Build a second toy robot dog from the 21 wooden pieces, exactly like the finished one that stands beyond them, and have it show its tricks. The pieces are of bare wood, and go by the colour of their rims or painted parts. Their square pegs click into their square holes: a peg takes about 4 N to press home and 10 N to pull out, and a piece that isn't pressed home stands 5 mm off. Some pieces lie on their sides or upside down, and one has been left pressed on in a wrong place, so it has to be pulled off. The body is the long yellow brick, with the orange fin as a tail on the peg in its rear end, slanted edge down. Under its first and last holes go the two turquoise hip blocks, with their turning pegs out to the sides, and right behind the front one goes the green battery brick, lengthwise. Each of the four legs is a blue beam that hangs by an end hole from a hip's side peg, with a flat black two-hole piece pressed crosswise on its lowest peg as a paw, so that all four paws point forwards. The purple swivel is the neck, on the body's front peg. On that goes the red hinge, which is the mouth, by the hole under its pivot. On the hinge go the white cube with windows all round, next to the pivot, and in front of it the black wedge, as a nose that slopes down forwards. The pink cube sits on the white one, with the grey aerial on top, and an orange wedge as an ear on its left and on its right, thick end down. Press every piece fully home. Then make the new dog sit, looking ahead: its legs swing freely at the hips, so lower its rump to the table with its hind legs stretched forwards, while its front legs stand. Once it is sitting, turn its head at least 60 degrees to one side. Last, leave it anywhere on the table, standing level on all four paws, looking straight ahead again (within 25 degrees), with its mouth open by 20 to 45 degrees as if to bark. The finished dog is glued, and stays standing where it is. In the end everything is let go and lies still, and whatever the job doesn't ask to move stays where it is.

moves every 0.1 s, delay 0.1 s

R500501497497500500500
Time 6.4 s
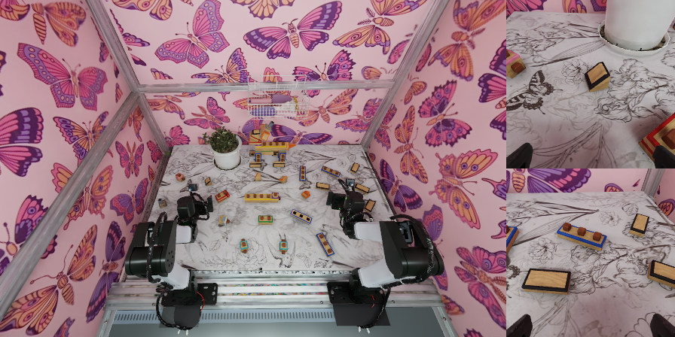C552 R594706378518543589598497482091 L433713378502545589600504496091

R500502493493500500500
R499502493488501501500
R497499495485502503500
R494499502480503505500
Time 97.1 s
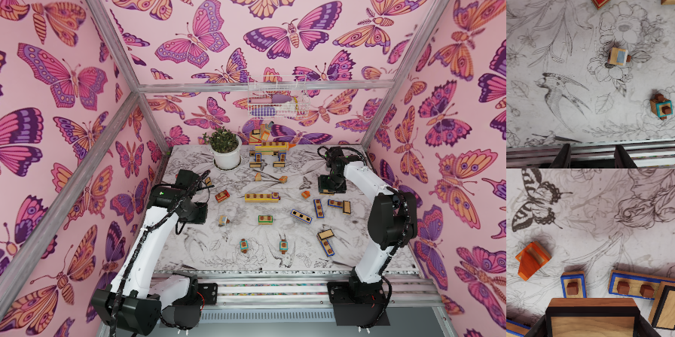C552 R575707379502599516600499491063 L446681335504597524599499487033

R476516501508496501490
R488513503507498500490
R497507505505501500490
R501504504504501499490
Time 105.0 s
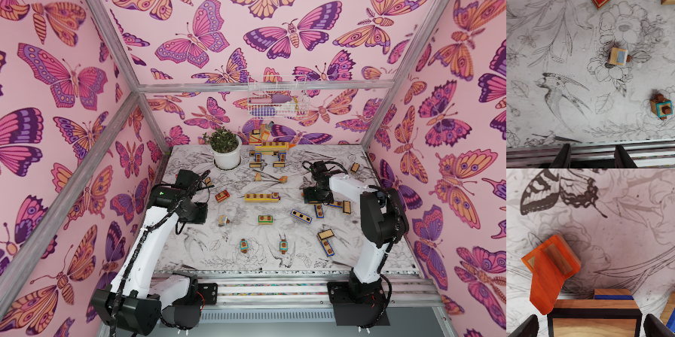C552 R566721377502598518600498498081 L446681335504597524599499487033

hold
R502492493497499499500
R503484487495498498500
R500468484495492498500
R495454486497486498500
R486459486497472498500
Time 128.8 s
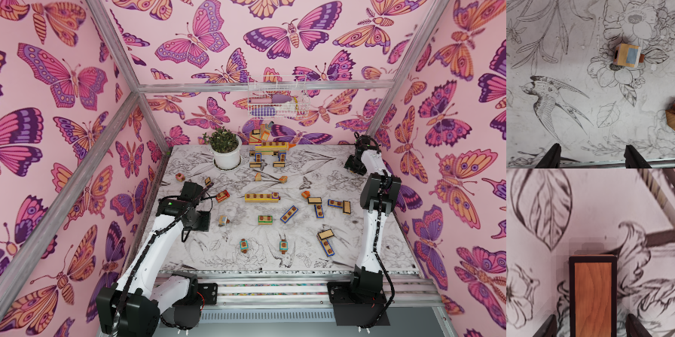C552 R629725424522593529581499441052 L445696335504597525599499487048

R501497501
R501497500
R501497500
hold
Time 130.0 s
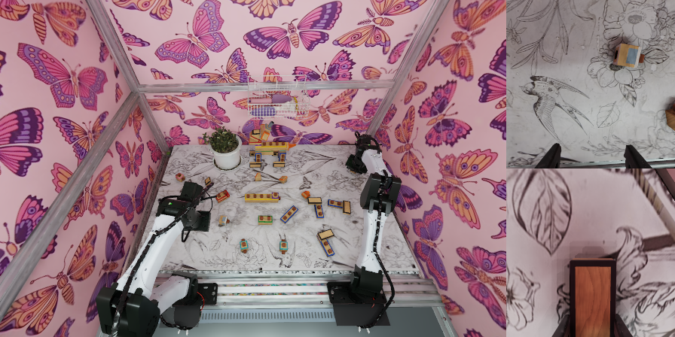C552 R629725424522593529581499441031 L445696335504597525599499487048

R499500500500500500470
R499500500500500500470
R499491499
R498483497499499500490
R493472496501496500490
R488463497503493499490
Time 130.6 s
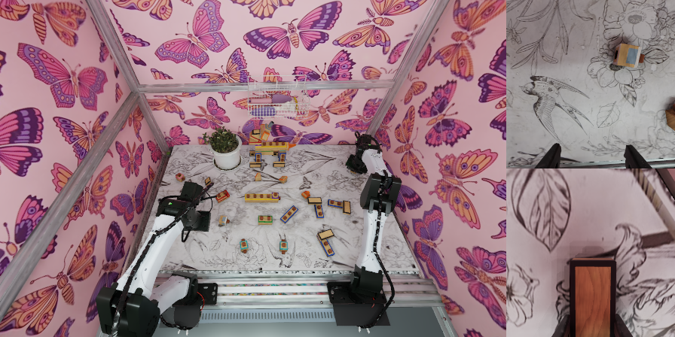C552 R629724424522593528581498442031 L445696335504597524599499487048

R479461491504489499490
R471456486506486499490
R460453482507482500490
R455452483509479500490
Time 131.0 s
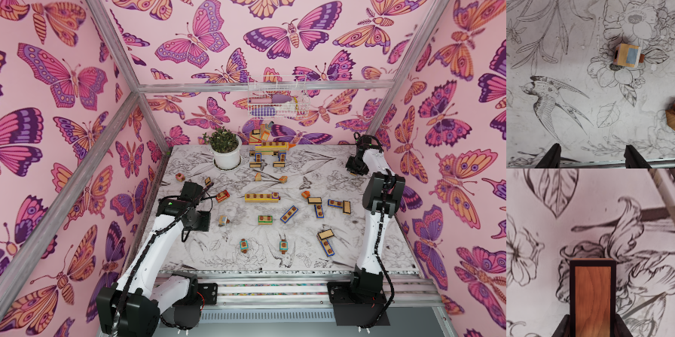C552 R625720417520594526586496449031 L445696335504597524599499487048

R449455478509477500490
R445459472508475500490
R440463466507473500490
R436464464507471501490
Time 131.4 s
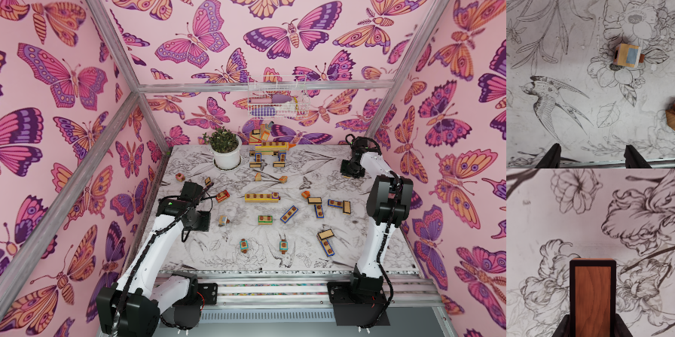C552 R609711406513594531595497469031 L445696335504597524599499487048

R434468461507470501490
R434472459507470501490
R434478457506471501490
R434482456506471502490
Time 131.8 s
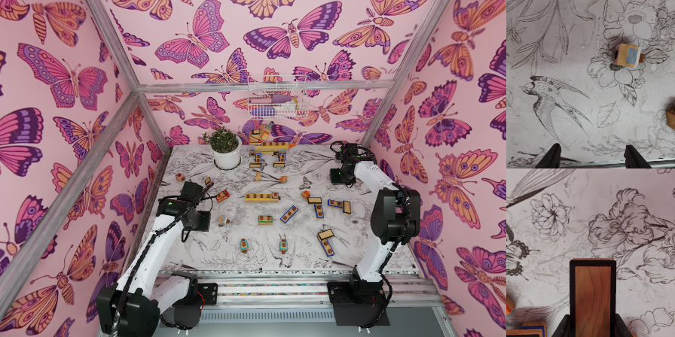C552 R588705392503594535600498498031 L445696335504597524599499487048

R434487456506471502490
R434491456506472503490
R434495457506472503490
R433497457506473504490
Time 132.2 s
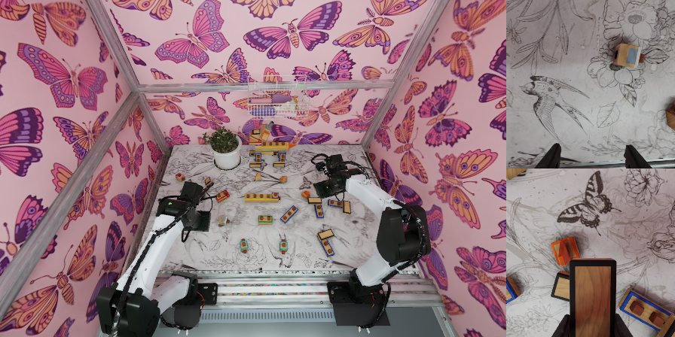C552 R567704376492593535596498529031 L445696335504597524599499487048

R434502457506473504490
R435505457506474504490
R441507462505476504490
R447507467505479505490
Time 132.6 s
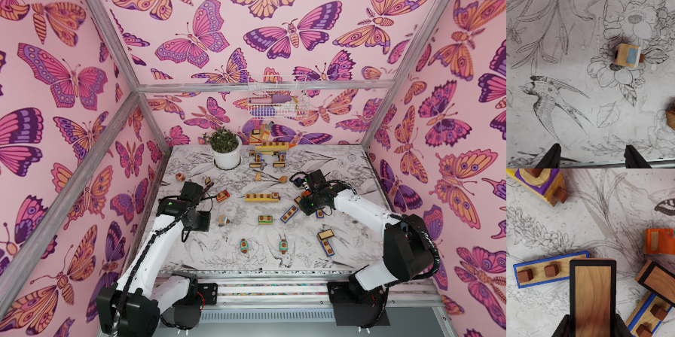C552 R548707362483593532585498553031 L445696335504597524599499487048

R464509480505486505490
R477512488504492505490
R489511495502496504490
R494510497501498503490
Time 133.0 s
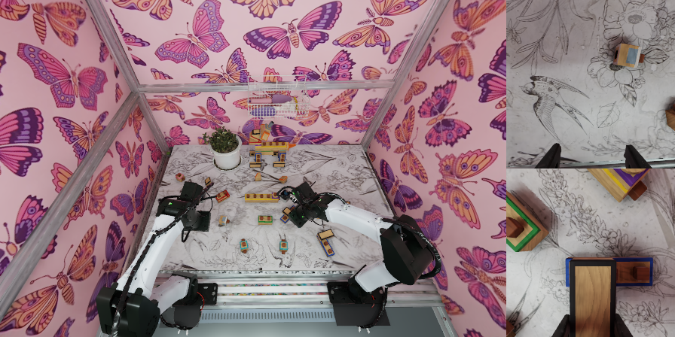C552 R535712352476592530574497568031 L445696335504597524599499487048

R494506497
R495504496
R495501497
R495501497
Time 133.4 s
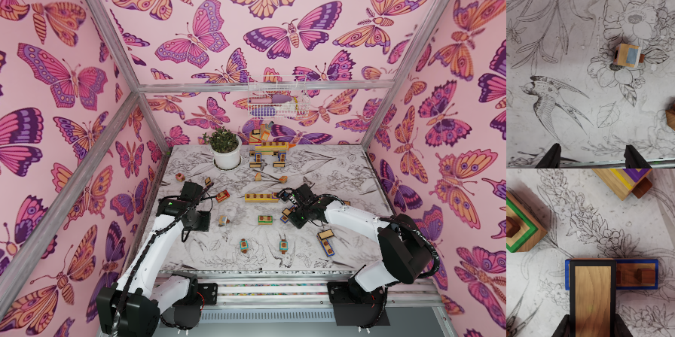C552 R535714352476592530573497568031 L445696335504597524599499487048

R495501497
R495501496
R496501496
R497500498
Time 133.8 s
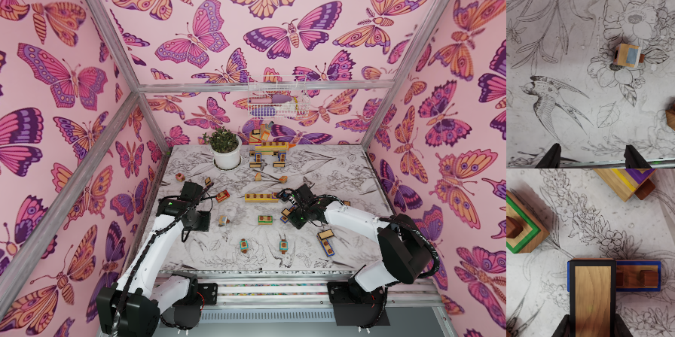C552 R534715352475592530573498568031 L445696335504597524599499487048

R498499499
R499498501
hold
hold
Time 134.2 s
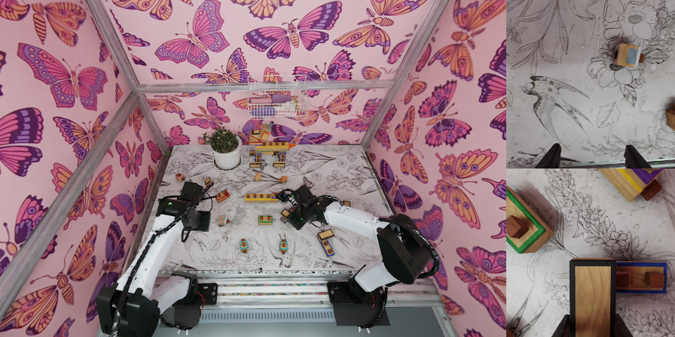C552 R533715351473592530572499569031 L445696335504597524599499487048

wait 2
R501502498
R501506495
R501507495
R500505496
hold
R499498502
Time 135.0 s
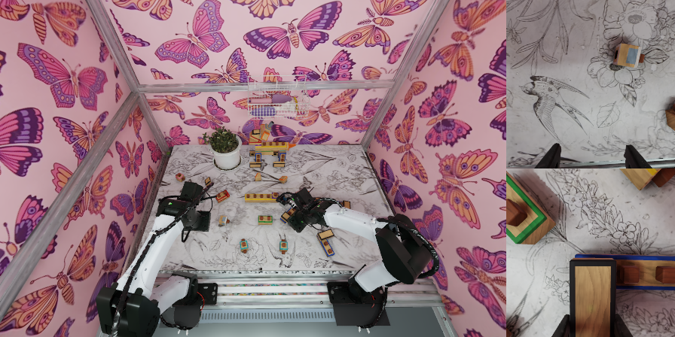C552 R534718349474592528572499570031 L445696335504597524599499487048

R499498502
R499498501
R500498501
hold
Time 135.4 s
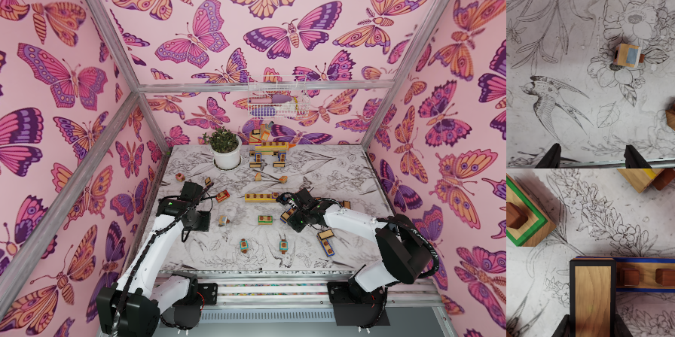C552 R534718349473592529572499570031 L445696335504597524599499487048

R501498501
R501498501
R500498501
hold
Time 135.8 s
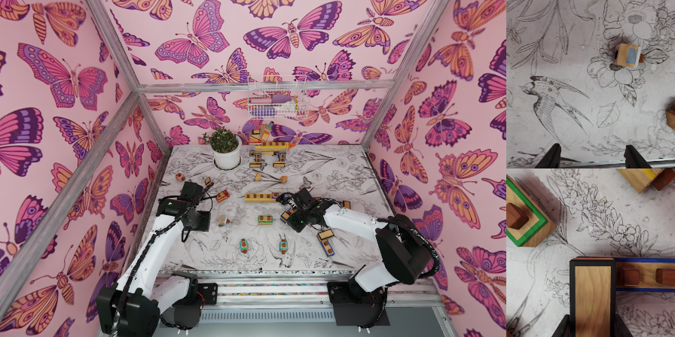C552 R534717349473592529572499569031 L445696335504597524599499487048

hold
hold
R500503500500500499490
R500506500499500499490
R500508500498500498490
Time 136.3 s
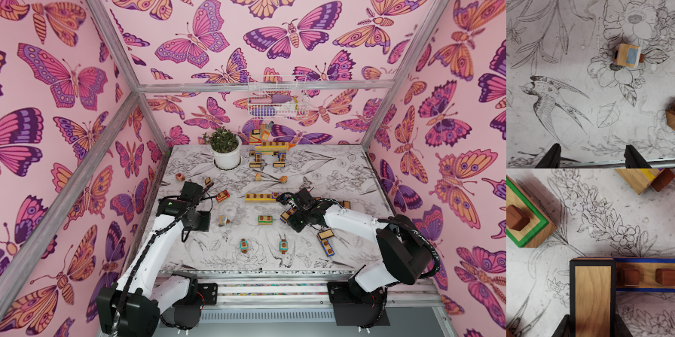C552 R533717349473592529572499569031 L445696335504597524599499487048

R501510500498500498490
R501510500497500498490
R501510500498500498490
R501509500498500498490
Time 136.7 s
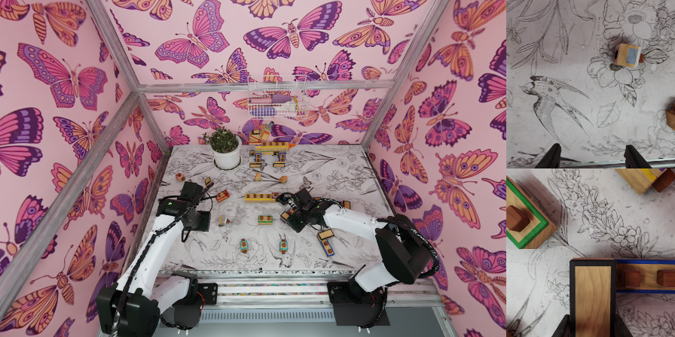C552 R533717349473592529572499569031 L445696335504597524599499487048

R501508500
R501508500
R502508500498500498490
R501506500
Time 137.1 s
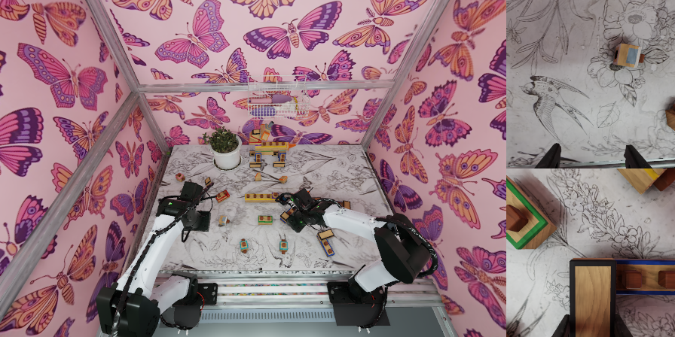C552 R533718350473592529572499569031 L445696335504597524599499487048

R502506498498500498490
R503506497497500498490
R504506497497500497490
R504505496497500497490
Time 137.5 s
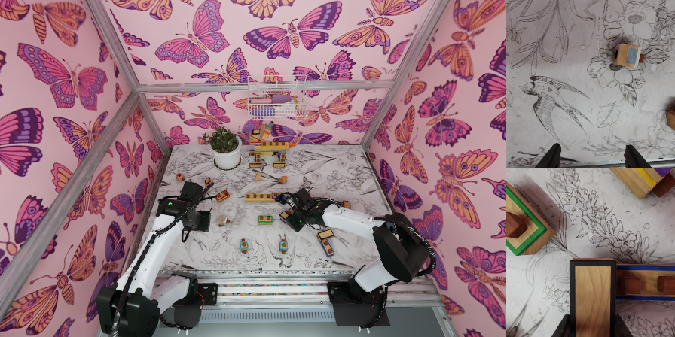C552 R532718351472591530572499569031 L445696335504597524599499487048

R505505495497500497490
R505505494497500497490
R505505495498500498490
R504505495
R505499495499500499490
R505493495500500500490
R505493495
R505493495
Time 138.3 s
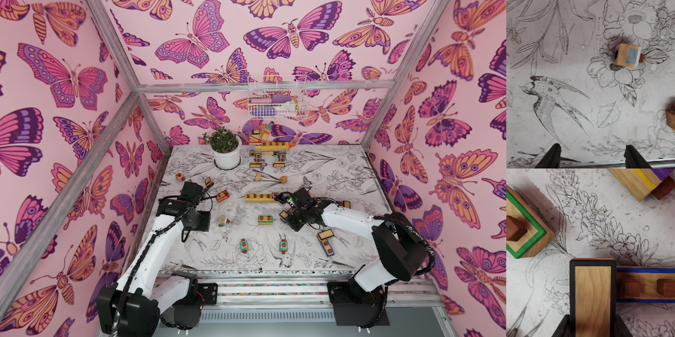C552 R532718351473591530572499569031 L445696335504597524599499487048

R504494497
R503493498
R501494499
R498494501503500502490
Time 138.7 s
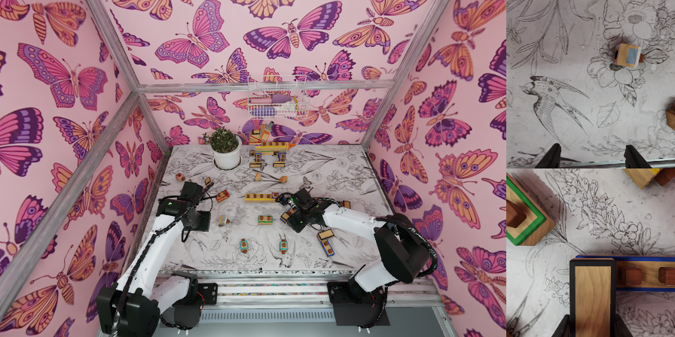C552 R534719348475593527572499569031 L445696335504597524599499487048

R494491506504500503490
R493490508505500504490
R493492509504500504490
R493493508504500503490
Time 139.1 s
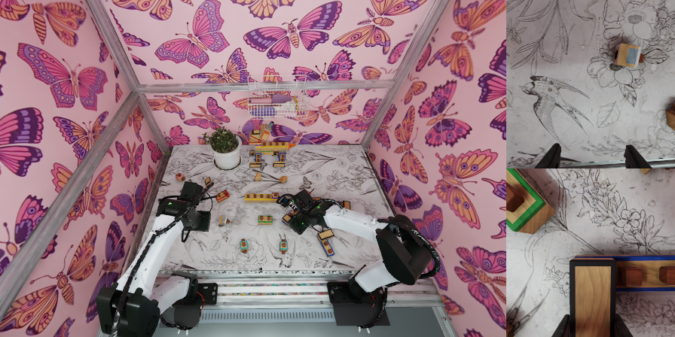C552 R535719347476593527572499569031 L445696335504597524599499487048

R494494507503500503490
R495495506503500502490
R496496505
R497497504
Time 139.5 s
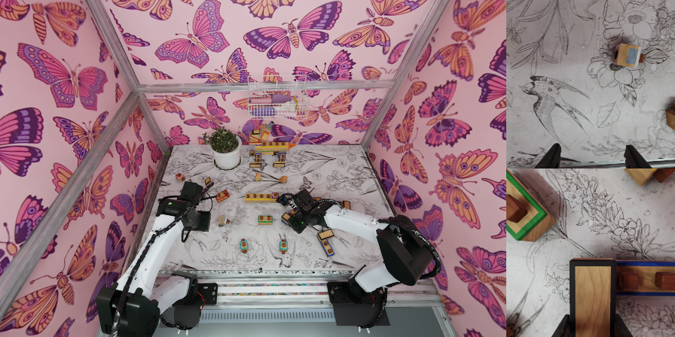C552 R534718348474592529572499569031 L445696335504597524599499487048

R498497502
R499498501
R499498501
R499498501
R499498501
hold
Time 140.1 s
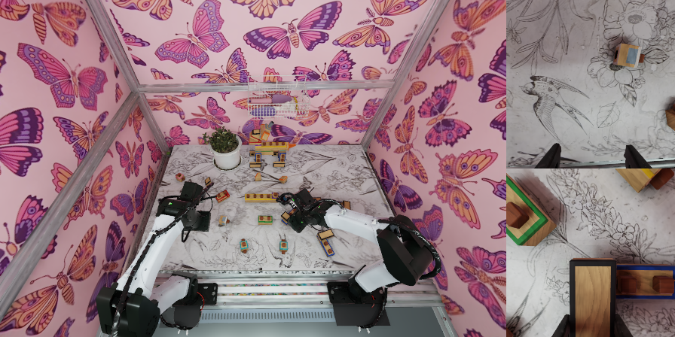C552 R534717349473592530572499569031 L445696335504597524599499487048

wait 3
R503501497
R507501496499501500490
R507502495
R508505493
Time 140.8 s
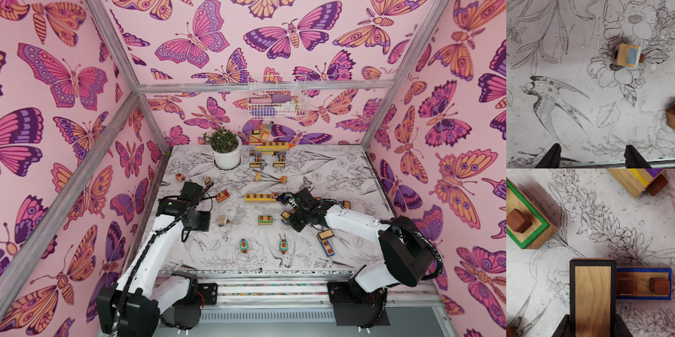C552 R533715350472591531572498569031 L445696335504597524599499487048

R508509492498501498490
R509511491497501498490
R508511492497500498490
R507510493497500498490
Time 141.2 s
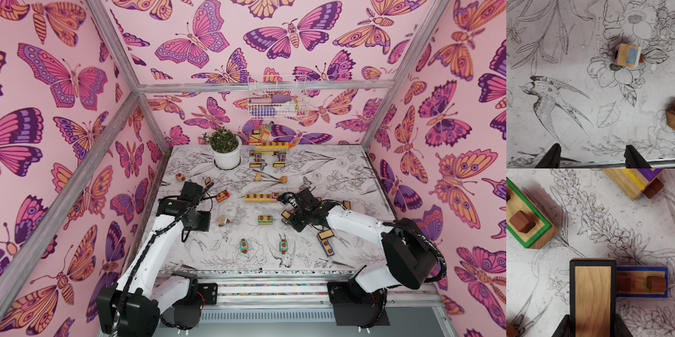C552 R534715349472590532572498569031 L445696335504597524599499487048

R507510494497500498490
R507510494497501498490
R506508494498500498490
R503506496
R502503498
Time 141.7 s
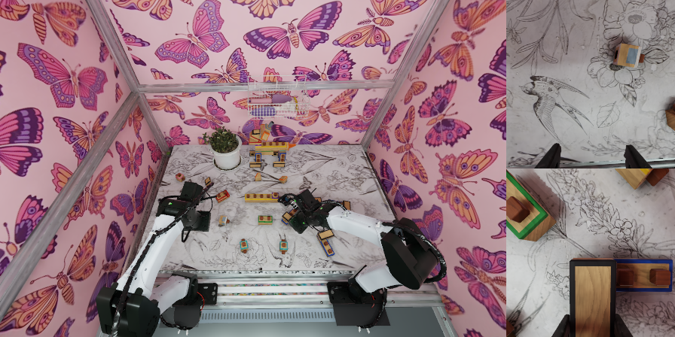C552 R535716348473591531573499569031 L445696335504597524599499487048

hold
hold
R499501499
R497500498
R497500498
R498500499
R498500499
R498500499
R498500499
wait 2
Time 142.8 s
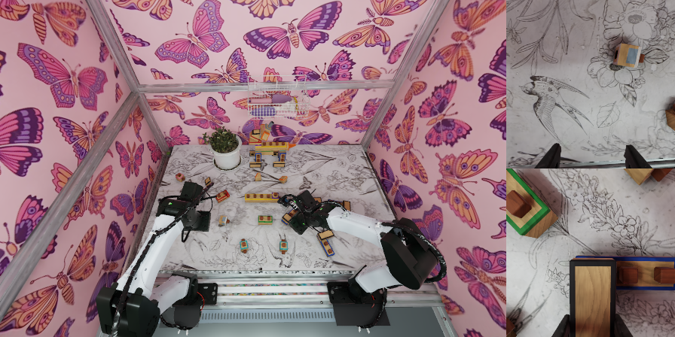C552 R535717347473592530572499569031 L445696335504597524599499487048

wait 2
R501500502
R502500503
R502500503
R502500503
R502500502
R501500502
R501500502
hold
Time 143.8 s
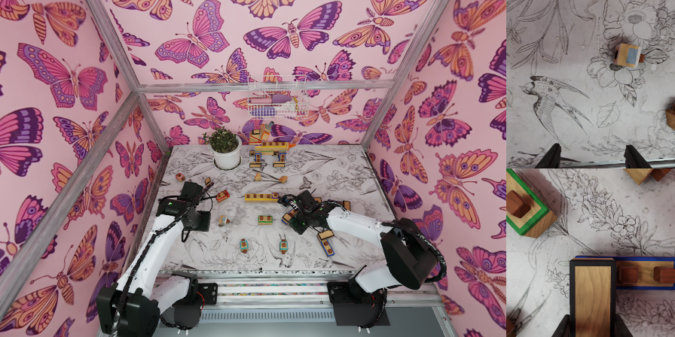C552 R535717347473592530573499569031 L445696335504597524599499487048

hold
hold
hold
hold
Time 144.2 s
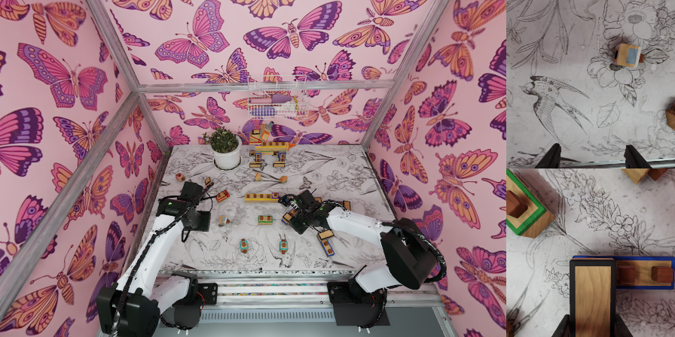C552 R536717348473592530573499569031 L445696335504597524599499488048

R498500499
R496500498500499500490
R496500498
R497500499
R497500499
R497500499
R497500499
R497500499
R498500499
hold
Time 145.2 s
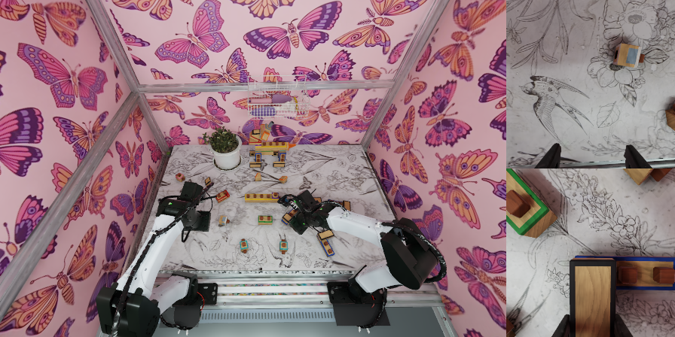C552 R535717347473592530572498569031 L445696335504597524599499488048

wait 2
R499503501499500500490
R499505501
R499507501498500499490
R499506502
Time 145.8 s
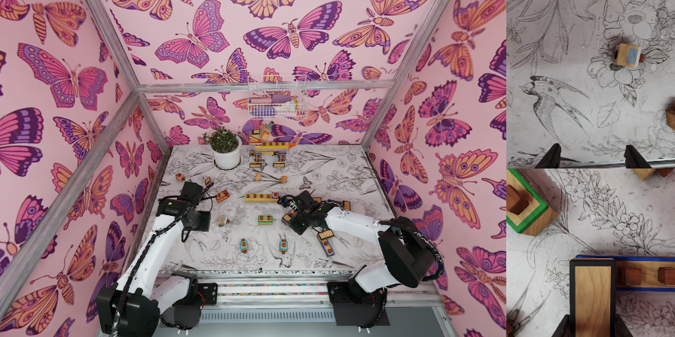C552 R535718347474592529572499569031 L445696335504597524599499488048

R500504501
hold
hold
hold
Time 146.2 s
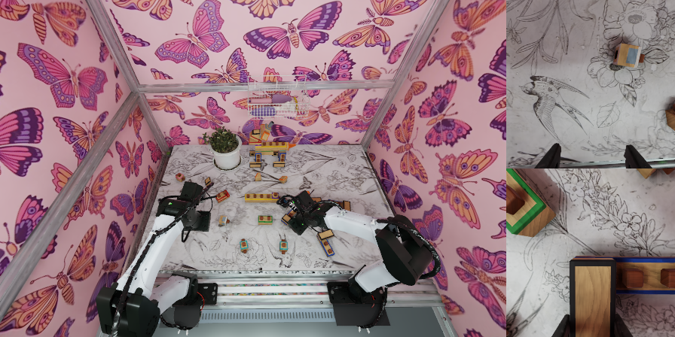C552 R535720347474592528572499569031 L445696335504597524599499488048

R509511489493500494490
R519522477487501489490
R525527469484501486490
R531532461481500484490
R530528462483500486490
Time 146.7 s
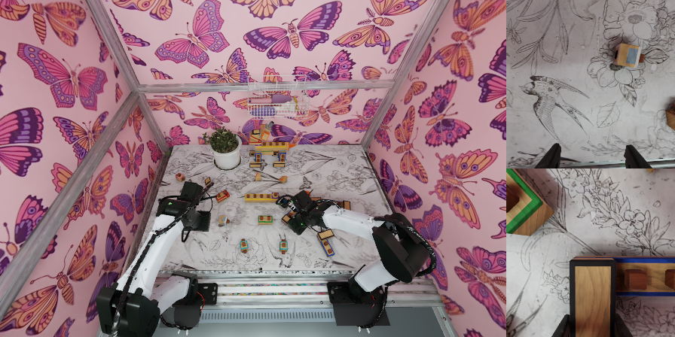C552 R535721347476593526572499569031 L445696335504597524599499488048

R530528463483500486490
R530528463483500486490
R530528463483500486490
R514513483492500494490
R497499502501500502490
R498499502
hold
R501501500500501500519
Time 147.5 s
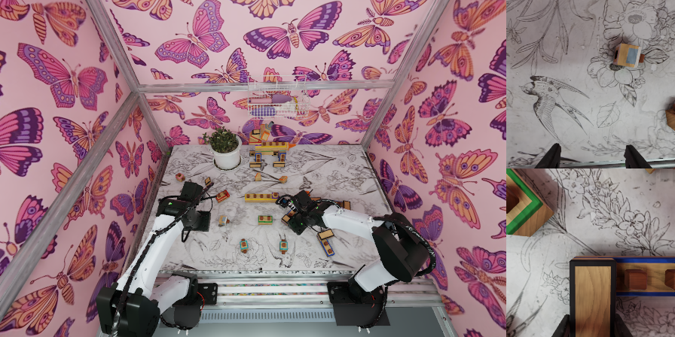C552 R535721348476593526572499569031 L445696335504597524599499488048

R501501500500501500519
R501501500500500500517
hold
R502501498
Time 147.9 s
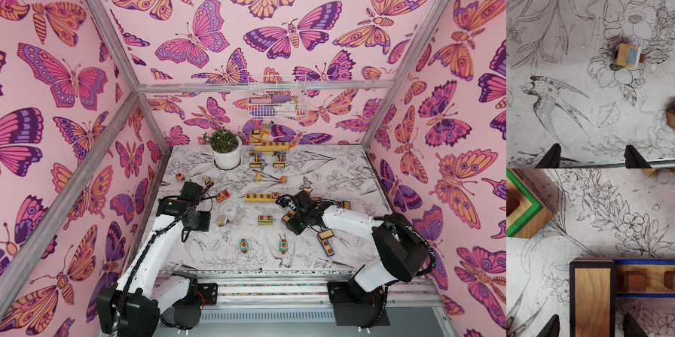C552 R534721348475593527572499569048 L445696335504597524599499487048

R502501498
R502501498
R502501498
R501501499
R501501498
R501501498
R501501498
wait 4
R504493494498499499500
R507487488496498498500
R501468493500493503505
R491449501504488510505
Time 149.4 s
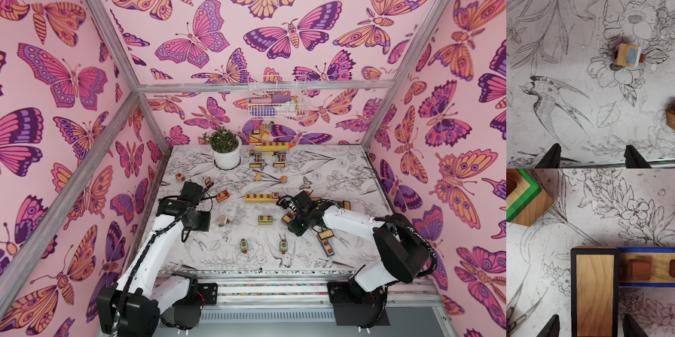C552 R536721345477595524572500570049 L445696335504597524599499487048

R477443523512477523500
R469447540518469532500
R470462545518466534500
R469469544519464535500
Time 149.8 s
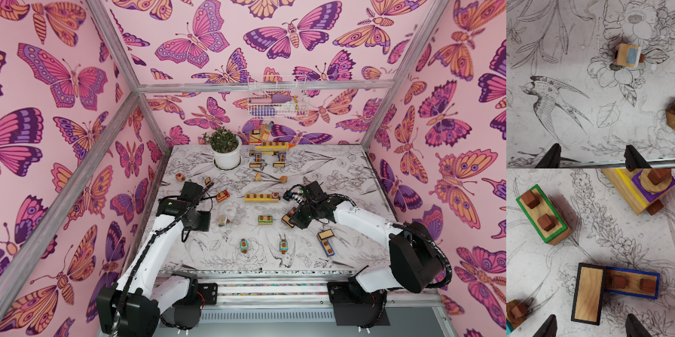C552 R534708351457586526560506580052 L445696335504597524599499487048

R468472543519464535500
R470470542519465535500
R473469541519467534500
R476470539518470532500
